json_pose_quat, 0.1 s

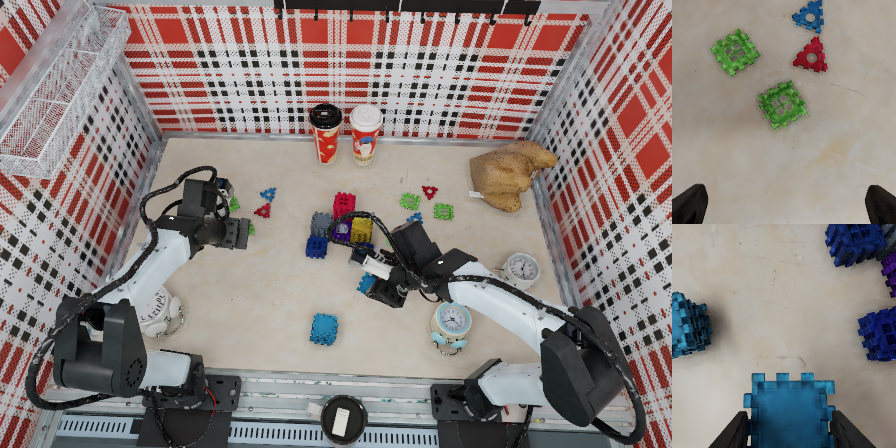R 221 -77 98, 21 52 -83, 93 -36 1, 49. L 339 266 121, 55 -6 -83, -11 -99 0, 92. Camera -169 -8 942, 54 2 -84, 4 -100 0
{"right": {"position": [0.221, -0.077, 0.098], "rotation": [0.162, -0.787, -0.542, -0.244], "gripper": 0.049}, "left": {"position": [0.339, 0.266, 0.121], "rotation": [0.015, 0.955, -0.056, 0.291], "gripper": 0.092}}

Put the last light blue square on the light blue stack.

{"right": {"position": [0.158, -0.049, 0.095], "rotation": [0.195, -0.732, -0.617, -0.214], "gripper": 0.037}, "left": {"position": [0.338, 0.266, 0.121]}}
